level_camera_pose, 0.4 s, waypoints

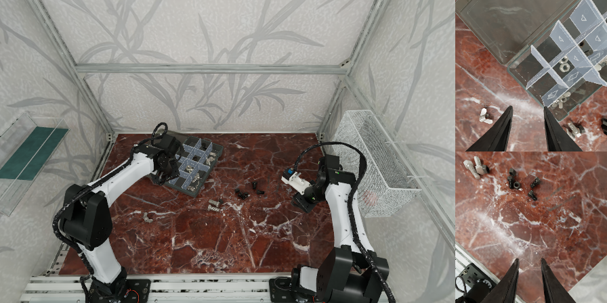R 247 734 377, -27 93 27, 72 1 70, 31. L -245 770 502, -9 94 33, 92 -5 39, 44. Camera 888, 0 77 64, 100 0 0
R562683344473593527572501570031 L439693376491594533592495539044

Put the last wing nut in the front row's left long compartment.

R562683344473593527572500570031 L424693348492598518576495564044
